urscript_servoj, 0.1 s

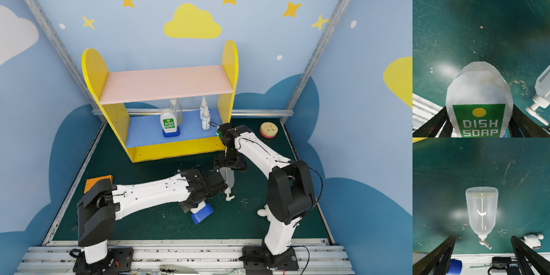R joints 24 107 86 -70 0 24, 319 -174 111, -1 0 -100, -3 -100 0, 92. L joints -65 113 89 -65 -16 -100, 202 -12 88, 25 11 -96, 57 -82 5, 71. Camera -52 -56 800, 63 -2 -78, -1 -100 2
servoj([0.4102, 1.8595, 1.5033, -1.2164, -0.0038, 0.4232]) # right
rq_move(1) # right
servoj([-1.1348, 1.9759, 1.5462, -1.1328, -0.2708, -1.7436]) # left
rq_move(58) # left

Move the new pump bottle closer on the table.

rq_move(0) # right
servoj([-1.1193, 1.8337, 1.4592, -1.0691, -0.4476, -1.6502]) # left
rq_move(173) # left
